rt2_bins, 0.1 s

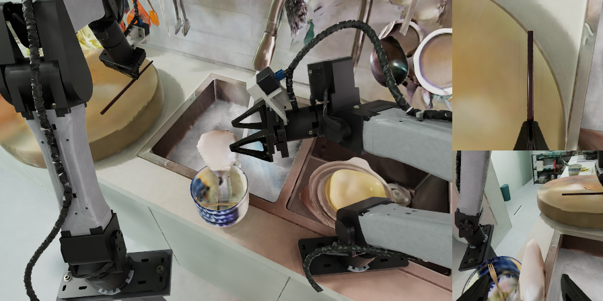R 180 -24 355, 10 96 -24, 98 -14 -14, 70. L 491 230 296, 34 -5 -94, -44 -89 -11, 5. Camera -165 11 722, 64 -2 -77, -8 -100 -3

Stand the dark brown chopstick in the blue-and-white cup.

0 128 123 130 126 130 125 63 118 125 134 125 122 127 255
